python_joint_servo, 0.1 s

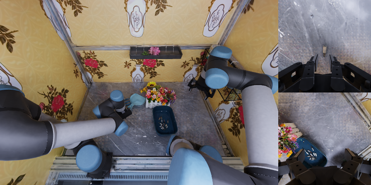R joints -205 -116 116 -89 -91 17, 329 -310 317, -1 -1 -100, -67 -74 1, 85. L joints -226 -99 147 -138 -90 98, 303 181 64, 0 0 -100, -58 82 0, 25. Camera -120 36 880, 64 2 -77, 1 -100 -2
right.servo_j([-3.571, -2.031, 2.019, -1.553, -1.582, 0.303])
right.gripper.move(0.085)
left.servo_j([-3.950, -1.727, 2.559, -2.406, -1.572, 1.716])
left.gripper.move(0.025)

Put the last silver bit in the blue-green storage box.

left.servo_j([-3.952, -1.722, 2.564, -2.415, -1.572, 1.715])
